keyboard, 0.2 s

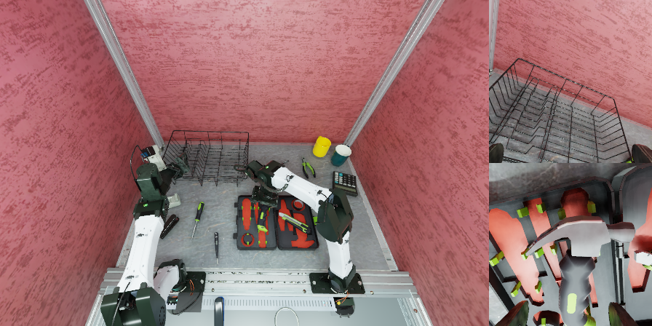R 90 798 401, -1 100 0, 97 1 -22, 64. L -269 586 483, 5 21 98, 90 -43 5, 99. Camera 898, 1 78 62, 100 -1 0

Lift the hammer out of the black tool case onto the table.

R> d3 f15 s10 k2 q1 j1 x1
